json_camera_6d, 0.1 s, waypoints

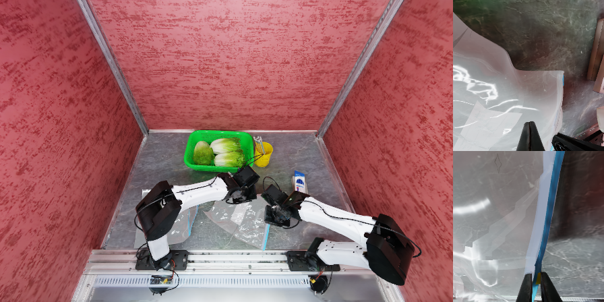R 195 308 808, -14 55 82, 97 25 0, 10. L 108 210 830, 43 40 81, 90 -28 -34, 0. Camera 882, 1 -63 -78
{"right": {"position": [0.195, 0.308, 0.808], "rotation": [0.204, -0.795, 0.571, 0.969, 0.246, -0.003], "gripper": 0.010}, "left": {"position": [0.108, 0.210, 0.830], "rotation": [-0.087, -0.875, 0.477, 0.898, -0.276, -0.342], "gripper": 0.000}}

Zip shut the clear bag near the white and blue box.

{"right": {"position": [0.196, 0.310, 0.809], "rotation": [0.208, -0.798, 0.565, 0.969, 0.249, -0.006], "gripper": 0.000}, "left": {"position": [0.108, 0.211, 0.830], "rotation": [-0.087, -0.875, 0.476, 0.897, -0.276, -0.344], "gripper": 0.000}}
